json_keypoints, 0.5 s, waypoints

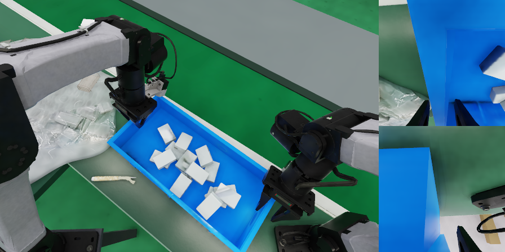R 67 -184 55, -47 35 -81, -64 -77 4, 36. L 306 135 52, -18 15 -97, -65 -76 0, 34. Camera 50 -3 557, 42 -2 -91, -3 -100 1
{"right": {"points": [123.7, -226.5, 152.2, 85.0, -162.5, 54.2, 49.0, -205.9, 56.3]}, "left": {"points": [328.0, 117.3, 169.0, 288.6, 114.7, 52.5, 323.4, 156.0, 52.3]}}

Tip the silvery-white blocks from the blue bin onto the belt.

{"right": {"points": [127.9, -224.5, 149.0, 89.9, -163.2, 50.4, 60.5, -198.5, 50.5]}, "left": {"points": [327.8, 117.4, 160.4, 292.3, 117.1, 43.4, 322.1, 152.3, 43.4]}}
